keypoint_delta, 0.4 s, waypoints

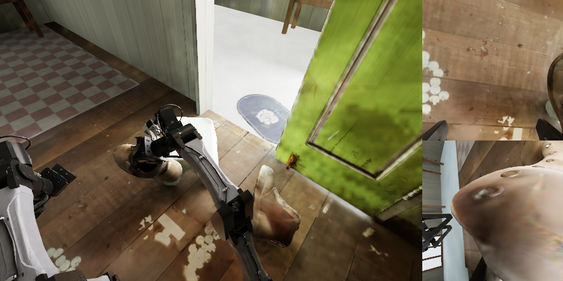R -245 554 411, -85 53 -3, 49 80 33, 14. L -464 562 286, -25 90 36, 51 -19 84, 92. Camera 859, 1 75 67, 100 -1 0

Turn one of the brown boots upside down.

R500501499507511505493488496
